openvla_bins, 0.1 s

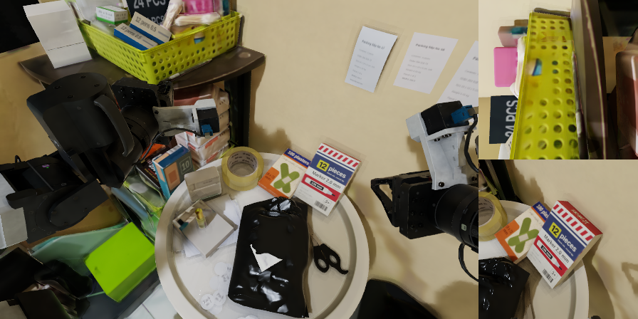R 225 35 372, -15 -20 97, 98 -14 12, 44. L -125 -125 435, 21 -71 67, 0 69 73, 0. Camera 534, -1 -68 -73

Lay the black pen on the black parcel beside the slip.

128 128 128 128 128 128 118 122 128 135 128 133 133 75
